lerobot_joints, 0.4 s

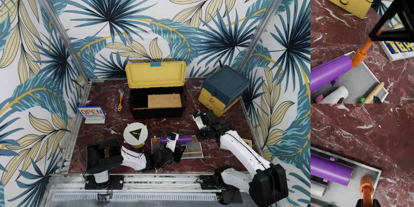R joints 20 64 44 -47 0 -3, 234 -214 107, 35 15 -93, 39 -92 0, 10. L joints -77 100 37 41 -24 -38, 162 -112 100, 56 -74 -36, -58 -67 46, 28. Camera -146 11 974, 56 2 -83, 0 -100 -2
{"right_j1.pos": 20.5, "right_j2.pos": 63.8, "right_j3.pos": 44.3, "right_j4.pos": -46.9, "right_j5.pos": -0.1, "right_j6.pos": -2.7, "right_grip.pos": 11, "left_j1.pos": -77.0, "left_j2.pos": 100.4, "left_j3.pos": 37.0, "left_j4.pos": 40.7, "left_j5.pos": -23.6, "left_j6.pos": -37.8, "left_grip.pos": 30}

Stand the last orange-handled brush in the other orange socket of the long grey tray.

{"right_j1.pos": 20.3, "right_j2.pos": 63.8, "right_j3.pos": 44.2, "right_j4.pos": -47.2, "right_j5.pos": -0.4, "right_j6.pos": -2.4, "right_grip.pos": 34, "left_j1.pos": -73.1, "left_j2.pos": 99.1, "left_j3.pos": 40.0, "left_j4.pos": 35.7, "left_j5.pos": -17.6, "left_j6.pos": -35.4, "left_grip.pos": 30}
